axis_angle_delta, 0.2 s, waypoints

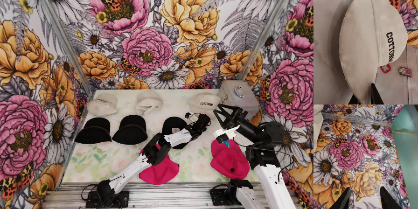R 250 -195 380, 66 73 16, -20 -4 98, 48. L 466 -270 29, 79 -50 -34, 28 -19 94, 16. Camera -133 58 866, 65 0 -76, -2 -100 -1

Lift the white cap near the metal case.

right position: 0.0 0.1 0.1; rotation: 0.49 0.21 0.85 0.4; gripper: 4.8
left position: 0.0 -0.2 0.8; rotation: -0.74 -0.63 0.24 0.9; gripper: 0.0
